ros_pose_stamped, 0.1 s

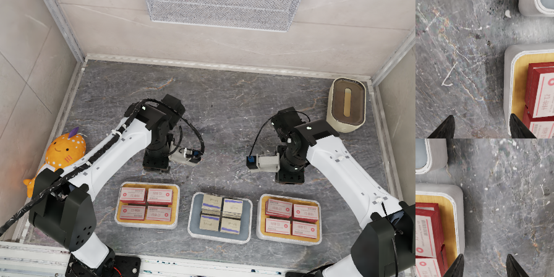R 280 -175 128, 0 0 -100, 100 0 0, 45. L 284 170 128, 1 -1 -100, -100 1 -1, 57. Camera -25 29 917, 45 2 -89, 9 -100 2
right_pose: {position: {x: 0.2799, y: -0.1745, z: 0.1281}, orientation: {x: -0.708, y: -0.707, z: 0.002, w: 0.001}}
right_gripper: {position: 0.0450}
left_pose: {position: {x: 0.2836, y: 0.1703, z: 0.1279}, orientation: {x: 0.703, y: -0.711, z: 0.006, w: 0.000}}
left_gripper: {position: 0.0565}

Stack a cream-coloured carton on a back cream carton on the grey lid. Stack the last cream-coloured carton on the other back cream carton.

finished: true
